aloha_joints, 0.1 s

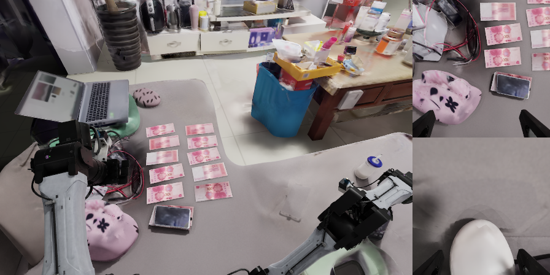R joints -65 138 123 -69 -7 -96, 228 -618 44, 16 -3 -99, 50 -86 11, 80. L joints 14 77 98 -85 6 10, 273 229 300, 45 1 -89, 4 -100 1, 95. Camera -103 -42 831, 70 -2 -72, -6 -100 -2
[0.247, 1.346, 1.713, -1.478, 0.109, 0.177, 1.00, -1.135, 2.416, 2.153, -1.210, -0.123, -1.674, 0.84]

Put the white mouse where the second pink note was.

[0.247, 1.346, 1.713, -1.478, 0.109, 0.177, 1.00, -1.135, 2.416, 2.152, -1.210, -0.122, -1.672, 0.79]
